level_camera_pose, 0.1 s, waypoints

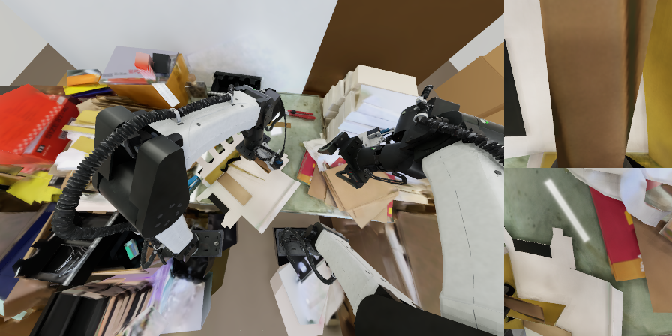R 240 381 177, -28 89 35, 67 44 -60, 93. L 10 471 246, 1 100 2, -67 2 -75, 29. Camera 547, 1 92 38, 100 -1 0
R560595294472589535567544440093 L502618311501600502433502425029

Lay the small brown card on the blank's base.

R560595294472589536567544440094 L501623312501600502434502425024
